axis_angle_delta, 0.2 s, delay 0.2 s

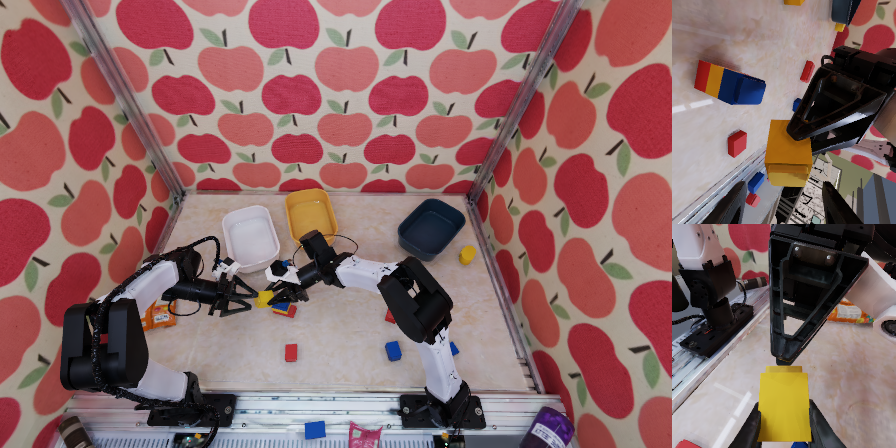R 248 131 132, -38 87 -31, 92 39 -2, 31. L 230 181 144, 1 -89 -46, 20 -45 87, 56. Camera -115 -41 894, 63 0 -78, 0 -100 1

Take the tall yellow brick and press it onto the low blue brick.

right position: 0.0 -0.1 -0.5; rotation: -0.70 0.58 -0.42 1.4; gripper: 2.1
left position: 0.3 -0.6 0.4; rotation: -0.95 -0.31 -0.02 2.0; gripper: 5.6
